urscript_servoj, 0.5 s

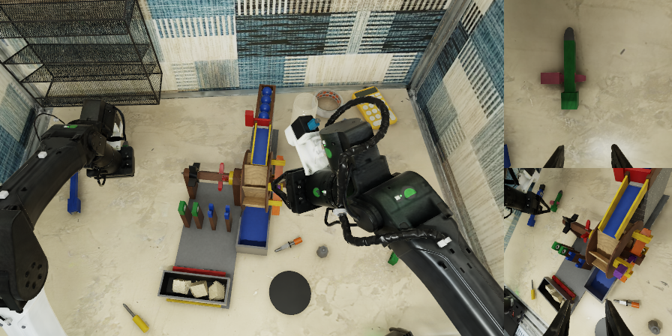R joints 25 74 77 -50 -18 16, 295 -113 267, 45 54 -72, 37 -84 -40, 33. L joints -7 116 92 -50 -3 -8, 451 263 77, 27 2 -96, 2 -100 -2, 44. Camera 19 -46 827, 49 -2 -87, -5 -100 -1
servoj([0.4350, 1.2881, 1.3364, -0.8803, -0.3078, 0.2737]) # right
rq_move(166) # right
servoj([-0.1197, 2.0193, 1.6123, -0.8726, -0.0580, -0.1322]) # left
rq_move(136) # left

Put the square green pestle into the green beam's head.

servoj([0.4205, 1.2233, 1.3248, -0.8230, -0.3236, 0.2511]) # right
rq_move(164) # right
servoj([-0.0602, 2.1414, 1.7587, -0.9516, -0.0154, -0.0887]) # left
rq_move(137) # left
